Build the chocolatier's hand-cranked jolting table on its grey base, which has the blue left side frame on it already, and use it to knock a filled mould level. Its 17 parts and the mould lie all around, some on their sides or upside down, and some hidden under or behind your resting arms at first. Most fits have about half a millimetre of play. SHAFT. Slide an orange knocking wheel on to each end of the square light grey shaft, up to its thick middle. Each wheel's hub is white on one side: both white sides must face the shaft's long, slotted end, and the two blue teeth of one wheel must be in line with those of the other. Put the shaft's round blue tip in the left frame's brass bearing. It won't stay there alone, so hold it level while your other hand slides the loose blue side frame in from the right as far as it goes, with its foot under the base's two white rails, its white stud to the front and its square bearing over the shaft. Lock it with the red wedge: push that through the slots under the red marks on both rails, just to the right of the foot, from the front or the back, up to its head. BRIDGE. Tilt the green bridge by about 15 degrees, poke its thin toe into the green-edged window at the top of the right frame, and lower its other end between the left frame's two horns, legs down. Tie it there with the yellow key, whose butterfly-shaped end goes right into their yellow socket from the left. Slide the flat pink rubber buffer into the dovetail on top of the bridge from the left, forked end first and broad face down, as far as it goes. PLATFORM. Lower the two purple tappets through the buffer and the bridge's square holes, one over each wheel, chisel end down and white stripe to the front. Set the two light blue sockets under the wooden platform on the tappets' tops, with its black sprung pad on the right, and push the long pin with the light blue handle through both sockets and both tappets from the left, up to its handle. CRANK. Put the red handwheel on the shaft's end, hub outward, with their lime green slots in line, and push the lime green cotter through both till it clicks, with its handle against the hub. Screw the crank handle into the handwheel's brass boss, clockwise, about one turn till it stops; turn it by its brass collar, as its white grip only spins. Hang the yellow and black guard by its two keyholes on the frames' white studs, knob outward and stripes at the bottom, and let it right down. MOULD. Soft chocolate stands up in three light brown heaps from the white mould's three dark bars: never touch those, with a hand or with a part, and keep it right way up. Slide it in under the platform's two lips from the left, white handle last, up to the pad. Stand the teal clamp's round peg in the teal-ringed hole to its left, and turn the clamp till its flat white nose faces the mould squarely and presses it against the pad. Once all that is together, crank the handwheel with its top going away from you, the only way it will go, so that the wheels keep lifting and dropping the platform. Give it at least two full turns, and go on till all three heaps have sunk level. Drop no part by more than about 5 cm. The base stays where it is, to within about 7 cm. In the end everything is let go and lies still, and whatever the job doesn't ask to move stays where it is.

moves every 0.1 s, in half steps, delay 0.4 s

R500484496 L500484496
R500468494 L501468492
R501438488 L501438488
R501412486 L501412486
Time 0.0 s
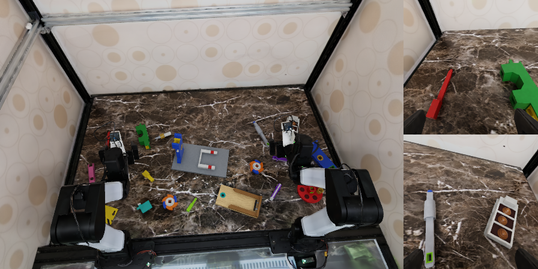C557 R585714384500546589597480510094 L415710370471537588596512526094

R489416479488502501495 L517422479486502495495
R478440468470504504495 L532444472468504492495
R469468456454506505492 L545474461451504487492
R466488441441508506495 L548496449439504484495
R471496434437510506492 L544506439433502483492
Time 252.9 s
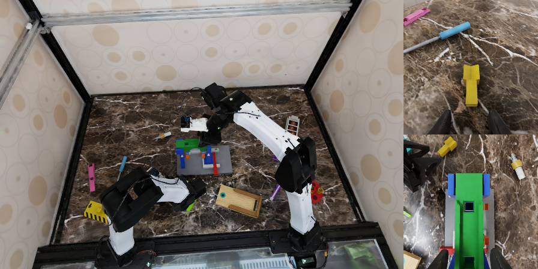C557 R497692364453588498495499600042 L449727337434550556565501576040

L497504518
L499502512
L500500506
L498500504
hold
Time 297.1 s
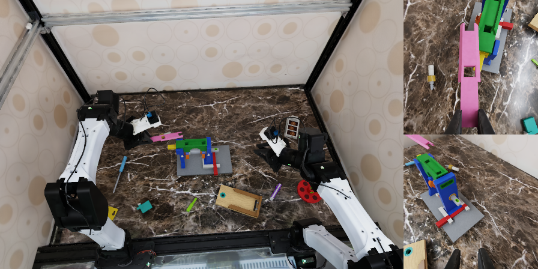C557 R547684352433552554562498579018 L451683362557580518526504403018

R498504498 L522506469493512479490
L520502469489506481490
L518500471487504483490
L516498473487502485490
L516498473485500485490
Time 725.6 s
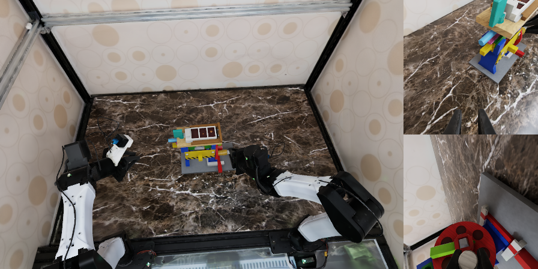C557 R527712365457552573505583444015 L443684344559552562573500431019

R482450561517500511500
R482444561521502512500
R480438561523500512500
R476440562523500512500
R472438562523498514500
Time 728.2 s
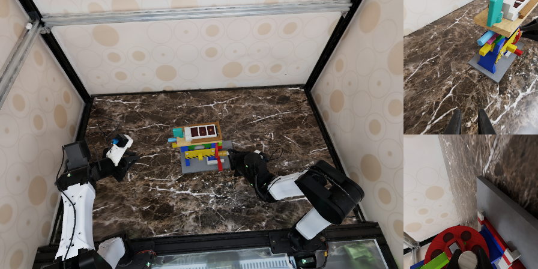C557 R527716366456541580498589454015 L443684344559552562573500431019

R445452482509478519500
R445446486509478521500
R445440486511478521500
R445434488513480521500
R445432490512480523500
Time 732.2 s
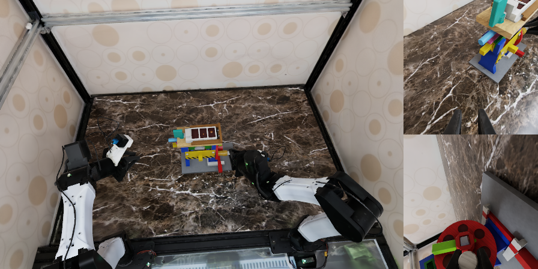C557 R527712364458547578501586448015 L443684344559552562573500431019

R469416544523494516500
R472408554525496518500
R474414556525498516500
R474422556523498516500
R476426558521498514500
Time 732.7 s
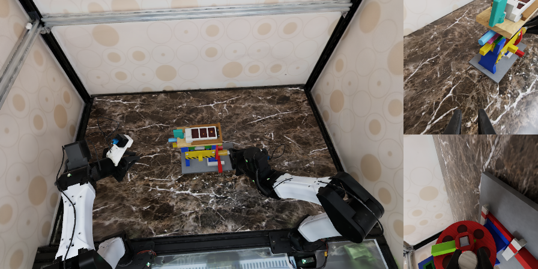C557 R527712364457550575503584446015 L443684344559552562573500431019

R478432559521500514500
R480438559519500511500
R480446559519500511500
R480450559517500509500
R482452561517500509500
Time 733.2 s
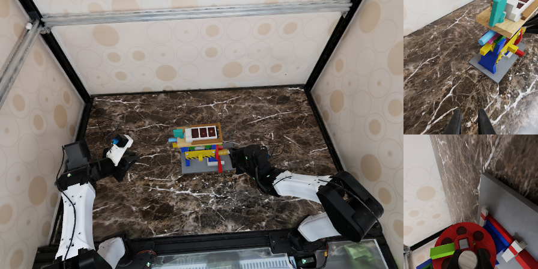C557 R527712365457553573505582444015 L443684344559552562573500431019

R482444561521500512500
R478436561523500514500
R476440560523498514500
R472438560523496514500
R468438558523496516500
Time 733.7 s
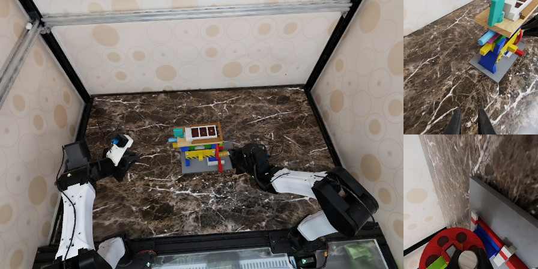C557 R528716366457557570508579440015 L443684344559552562573500431019

R464434556525494518500
R460432553525494518500
R460432551525494518500
R462432551525494518500
R462430550525494518500
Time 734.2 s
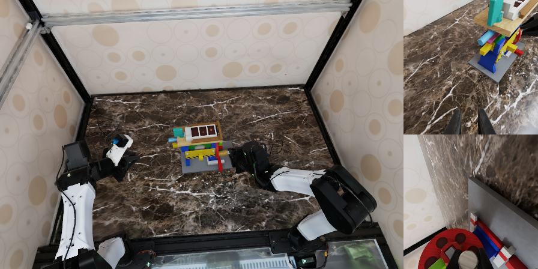C557 R527717367457557570508579440015 L443684344559552562573500431019

R462432550525494518500
R462432550525494518500
R462432550525494518500
R462432550525494518500
R462430550525494518500
R463482507525494520500
R462534465525492520500
R458522465525490522500
R454508471515486519500
R452498473503480514500
R448490472501476514500
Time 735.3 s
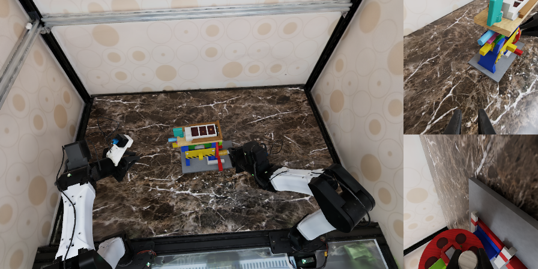C557 R527717367456550575504584446015 L443684344559552562573500431019

R446482474501476514500
R444474476503476514500
R443466478503478516500
R443460478505478518500
R443452480507476519500
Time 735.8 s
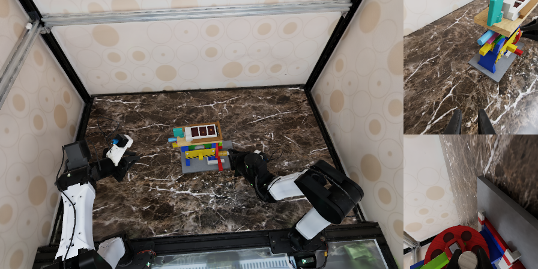C557 R527716366456541580499589454015 L443683344559552562573500431019

R443446484509478521500
R443440486511478521500
R443436488513478521500
R443430490512478523500
R442428492514480523500
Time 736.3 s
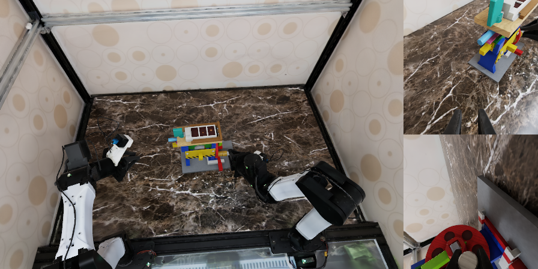C557 R527716366457541581498589454015 L443683344559552562573500431019

R442426494514480523500
R442422496514480523500
R442420496514480523500
R444420496514480523500
R446428494513480521500
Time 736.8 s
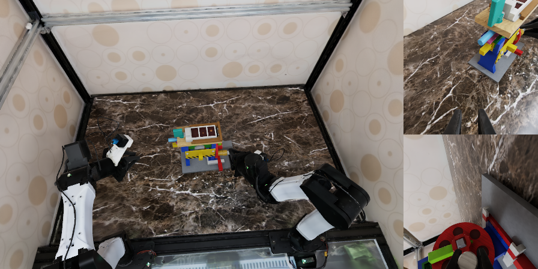C557 R527714365457540581497589455015 L443683344559552562573500431019

R450436493511482519500
R457454487505482514500
R461472483499482508500
R467490478494482504500
R474510474488482497500
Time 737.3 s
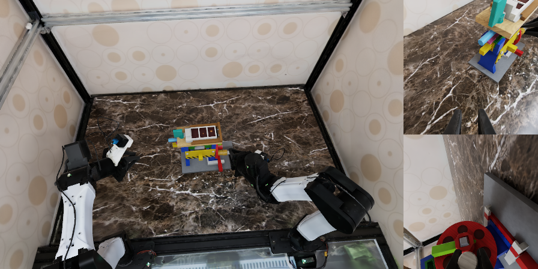C557 R527712365457541581498589454015 L443683344559552562573500431019

R473508478490482499500
R473506480492482499500
R471504482494484502500
R471504482494484502500
R471502484494484502500
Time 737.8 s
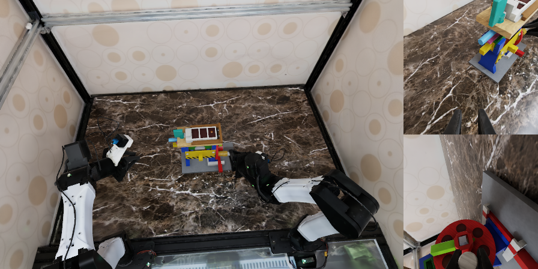C557 R528713363457544579499587451015 L443683344559552562573500431019

R471502484494484502500
R471502484494484502500
R471502484496484502500
R467478492502484506500
R460454499507484513500
R455426511517486519500
R448400522526488526500
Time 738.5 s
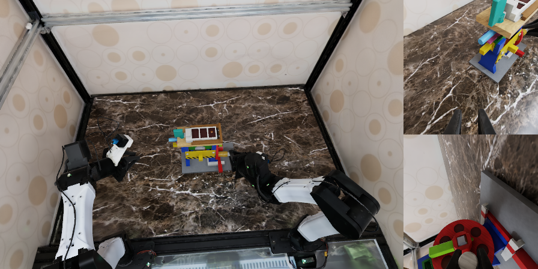C557 R528713363457544579499587451015 L443683344559552562573500431019

R450398527526488526500
R452394529526490526500
R454392531524490524500
R456390533524490524500
R457388535524490524500
R459388539526492524500
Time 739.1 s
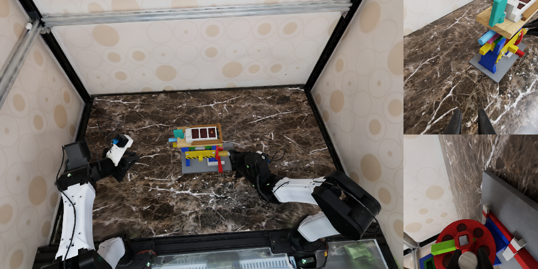C557 R528712363457544579499587451015 L443683344559552562573500431019

R459390539526490524500
R459392541526490524500
R461402537523490520500
R464412534521490517500
R465418536519490515500
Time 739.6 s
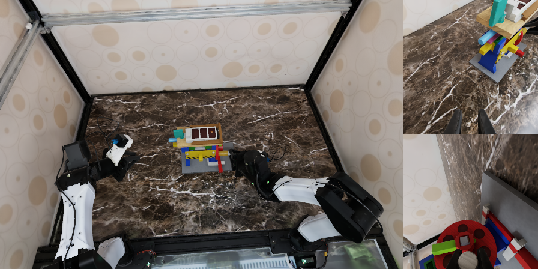C557 R528712364459547578501586448015 L443683344559552562573500431019

R467422536519490515500
R469414546523492516500
R470408554525496518500
R472414556525496516500
R474420556523498516500
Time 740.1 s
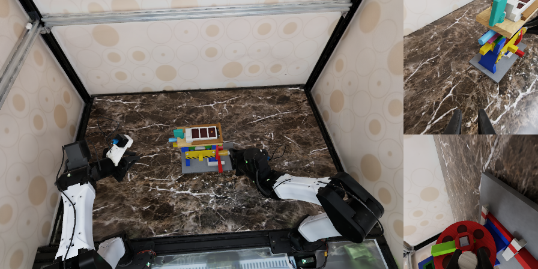C557 R528712364458550576502584446015 L443683344559552562573500431019

R476426558523498514500
R478430559521500514500
R478438559519500511500
R480444561519500511500
R480450559517500511500
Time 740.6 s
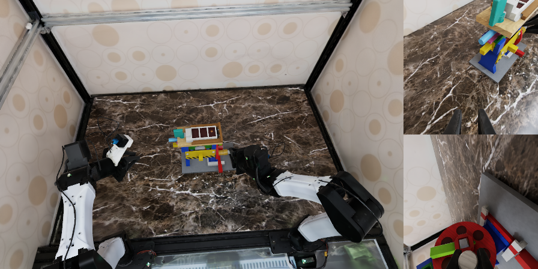C557 R528712365457552574505583444015 L443683344559552562573500431019

R480450561519498511500
R480440561521500512500
R478434561523500514500
R474438560523498514500
R470438560523496514500
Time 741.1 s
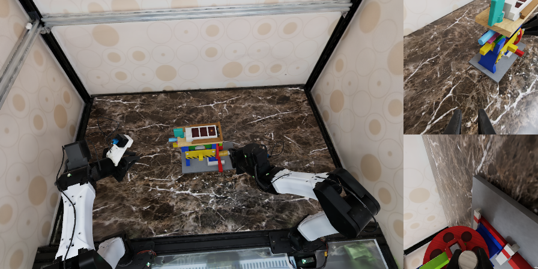C557 R528716366458557570507580440015 L443683344559552562573500431019

R466436558523494516500
R462434555525494518500
R460430553525492518500
R460430551525494518500
R460430549525494518500
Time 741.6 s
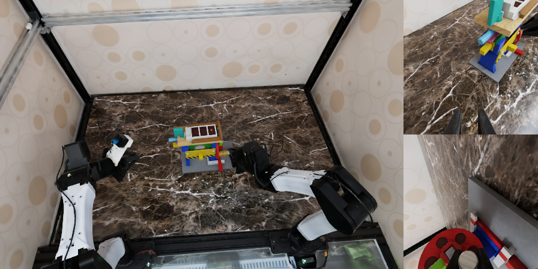C557 R528717367457558570508579439015 L443683344559552562573500431019

R462430550525494518500
R462430550525494518500
R460430549525494518500
R462430550525494518500
R462430550525494518500
R462430550525494518500
R461484509525492520500
R460538467525492520500
R460530467525490522500
R458518471513488517500
R454508471499480510500
